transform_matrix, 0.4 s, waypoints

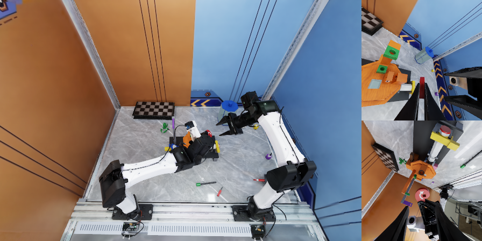R 313 -135 297, 10 69 -71, -90 -24 -36, 49. L 301 -62 277, 88 -36 -33, -4 -73 68, 9. Camera -131 52 897, 64 1 -77, 1 -100 -1
right matrix: 0.416 -0.904 0.099 0.313 -0.681 -0.237 0.693 -0.135 -0.603 -0.356 -0.714 0.297; gripper: 0.049
left matrix: 0.482 -0.040 0.875 0.301 0.586 -0.728 -0.356 -0.062 0.651 0.684 -0.328 0.277; gripper: 0.009

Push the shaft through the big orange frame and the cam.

right matrix: 0.612 -0.791 -0.009 0.306 -0.706 -0.551 0.446 -0.206 -0.358 -0.266 -0.895 0.212; gripper: 0.034
left matrix: 0.324 0.011 0.946 0.306 0.232 -0.970 -0.068 -0.035 0.917 0.241 -0.317 0.270; gripper: 0.000
